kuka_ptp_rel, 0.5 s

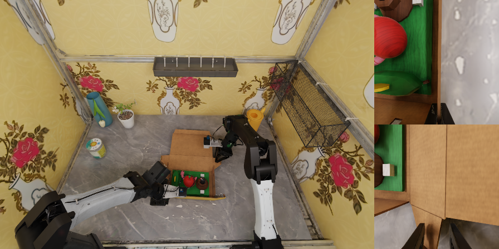R joints 6 140 120 -84 -25 -80, 409 -190 39, -26 40 -88, 95 -6 -31, 27. L joints -46 87 50 -30 9 49, 212 48 63, 15 -39 -91, -98 7 -19, 2. Camera -68 -16 845, 66 -2 -75, -2 -100 1

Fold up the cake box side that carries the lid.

R: PTP_REL {A1 0.01, A2 0.00, A3 0.10, A4 -0.16, A5 -0.01, A6 0.01}
R: GRIP(27.6)
L: GRIP(0.0)
